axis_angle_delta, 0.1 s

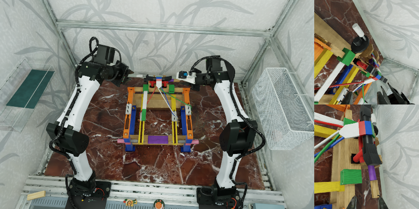R 483 -115 273, 39 74 -55, 85 -7 51, 24. L 449 137 330, 58 -45 -68, 54 -41 74, 28. Camera -155 -23 967, 57 3 -82, 6 -100 0

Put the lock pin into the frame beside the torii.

right position: -4.2 -2.0 2.6; rotation: 0.59 0.53 -0.61 9.2; gripper: 2.4
left position: -0.6 0.6 -0.6; rotation: 0.53 -0.55 -0.65 7.4; gripper: 2.8
